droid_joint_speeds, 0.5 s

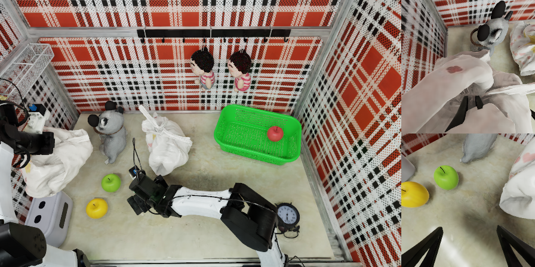R joints 64 112 75 -10 15 15, 266 136 90, 52 48 -71, 68 -74 0, 91. L joints 22 85 97 -70 12 19, 334 408 290, 56 0 -83, 1 -100 0, 15. Camera -121 -64 889, 64 -1 -77, -1 -100 0

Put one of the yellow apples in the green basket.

[0.18, 0.31, 0.33, 0.01, -0.06, -0.11, 0.00, 0.00, 0.00, 0.00, 0.00, 0.00, 0.00, 1.00]
